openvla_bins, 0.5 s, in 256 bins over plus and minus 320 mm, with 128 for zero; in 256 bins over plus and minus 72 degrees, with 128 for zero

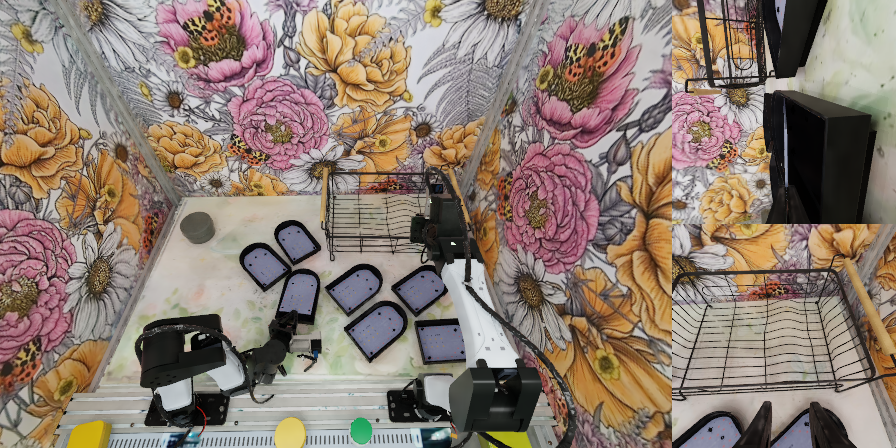R 239 -4 803, 7 -24 97, 100 5 -6, 29. L -123 265 869, 30 -56 77, -3 80 60, 2. Camera 890, -1 -64 -77

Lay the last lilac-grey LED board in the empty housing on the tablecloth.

128 128 128 128 128 128 82 128 128 128 128 128 128 47
